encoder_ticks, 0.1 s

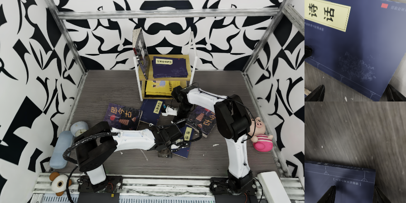R joints 31 124 90 -61 -13 -39, 308 -73 20, -20 17 -97, 91 -33 -25, 51. L joints -64 99 55 -24 -10 34, 193 -12 33, 31 -24 -92, -94 4 -33, 86. Camera -122 45 873, 57 3 -82, 2 -100 -2
2402,3454,3069,1356,1895,1605,51,1324,3177,2678,1773,1933,2433,86

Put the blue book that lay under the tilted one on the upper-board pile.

2385,3338,2945,1434,1751,1569,51,1347,3106,2680,1805,1941,2425,86
